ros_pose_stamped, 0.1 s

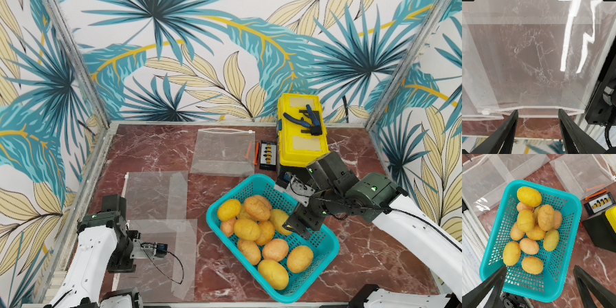R 214 -120 227, 28 37 -88, 84 -55 3, 93. L 146 329 64, 4 0 -100, -100 -3 -4, 58. Camera -118 68 875, 63 -3 -78, -1 -100 3
right_pose: {position: {x: 0.2143, y: -0.1205, z: 0.2272}, orientation: {x: -0.852, y: -0.464, z: -0.219, w: 0.100}}
right_gripper: {position: 0.0932}
left_pose: {position: {x: 0.1463, y: 0.3291, z: 0.0639}, orientation: {x: -0.716, y: 0.697, z: -0.013, w: 0.012}}
left_gripper: {position: 0.0584}

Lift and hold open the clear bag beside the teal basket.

right_pose: {position: {x: 0.1959, y: -0.1244, z: 0.2255}, orientation: {x: -0.850, y: -0.483, z: -0.182, w: 0.105}}
left_pose: {position: {x: 0.1359, y: 0.3301, z: 0.0639}, orientation: {x: -0.710, y: 0.704, z: 0.005, w: 0.001}}
left_gripper: {position: 0.0582}
